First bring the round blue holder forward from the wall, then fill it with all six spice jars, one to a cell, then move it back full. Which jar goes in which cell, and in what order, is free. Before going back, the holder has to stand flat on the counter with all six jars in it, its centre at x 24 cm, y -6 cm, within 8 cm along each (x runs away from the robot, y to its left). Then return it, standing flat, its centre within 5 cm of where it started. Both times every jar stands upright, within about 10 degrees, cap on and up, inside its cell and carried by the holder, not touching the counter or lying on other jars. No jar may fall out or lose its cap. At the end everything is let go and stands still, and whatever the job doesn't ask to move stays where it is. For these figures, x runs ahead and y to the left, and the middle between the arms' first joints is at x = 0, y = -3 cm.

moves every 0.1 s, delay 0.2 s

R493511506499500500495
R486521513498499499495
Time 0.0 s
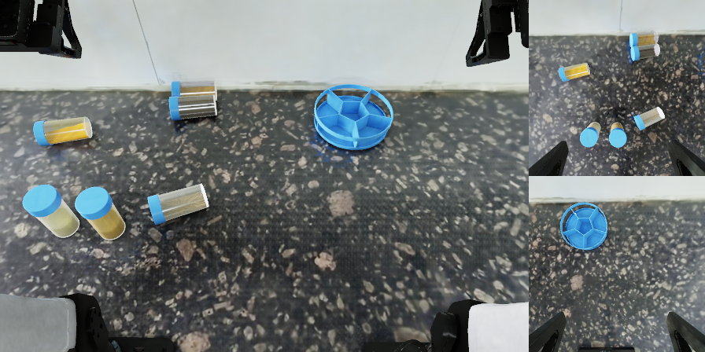C554 R567565338499588547600504494094 L434562345502587549600500496095

R480531519497499499486
R480533523498501499489
R483533526500503499494
R490523521501503499500
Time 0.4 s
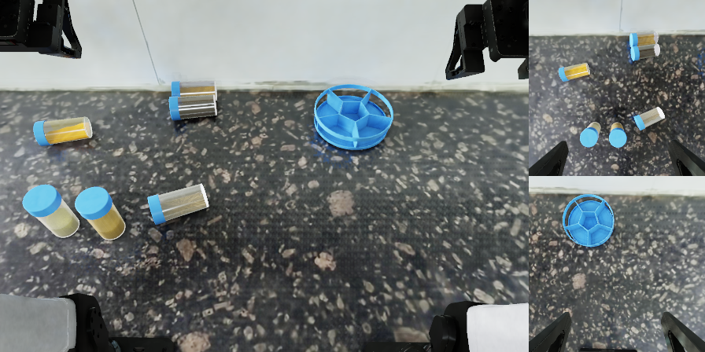C554 R562572341498590543600504498082 L434562345502587549600500496095

R489522522501503499486
R487523524501503499486
R482530525500503499492
R483532524499503499492
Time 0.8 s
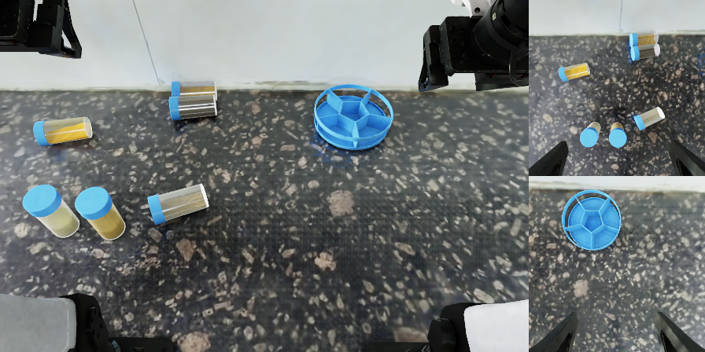C554 R556581347498591541600503498066 L434562345502587549600500496095

R485528522500503499492
R486526523501503499487
R485528523500503500490
R483532524499503500481
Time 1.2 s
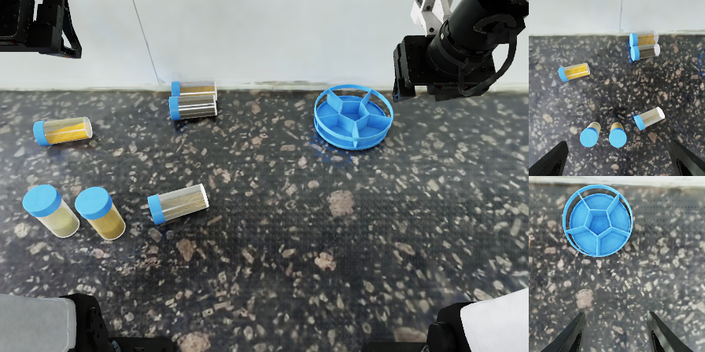C554 R550592353499592538600502498054 L434562345502587549600500496095

R481535525499503499486
R481534524499503499492
R484531522500503499494
R487528520500503500495
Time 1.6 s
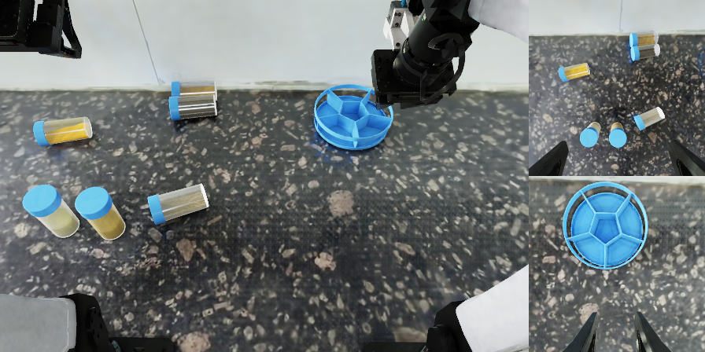C554 R544602359499594535600501498035 L434562345502587549600500496095

R493519514
R495518512
R496518509
R496521508
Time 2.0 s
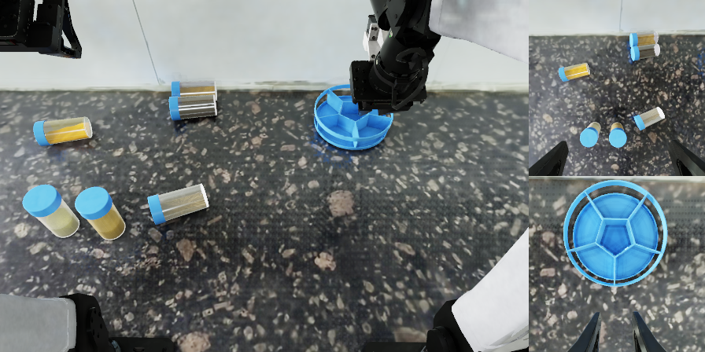C554 R541609364500594534600502496030 L434562345502587549600500496095

R497521507
R498517506
R499514506
R499513505
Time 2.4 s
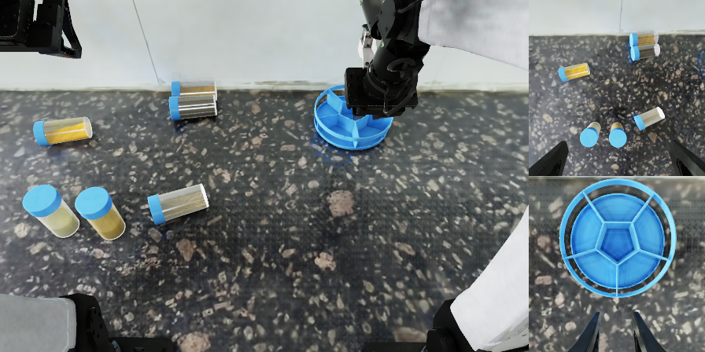C554 R540614366499594534600502496030 L434562345502587549600500496095

R500514504
R500515503
R500514502
R500510501
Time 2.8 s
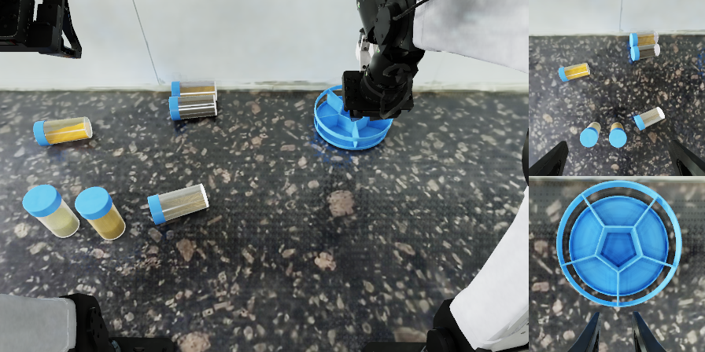C554 R540617368499594535600502496030 L434562345502587549600500496095

R501508500
R501506499
R501506499
R501506498
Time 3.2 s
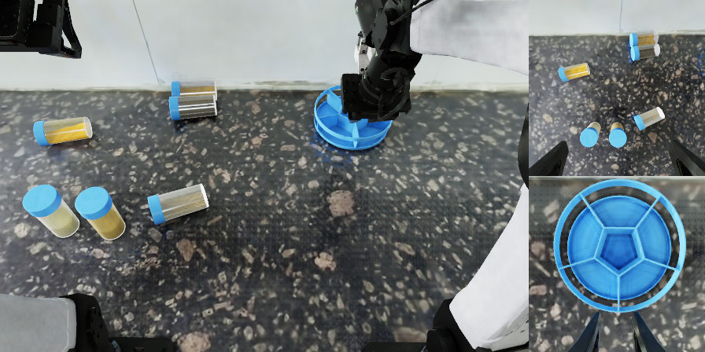C554 R540618368499593536600502496030 L434562345502587549600500496095

R501506498
R501506498
R501506498
R501506498
R501506498
R500504499
R500502500
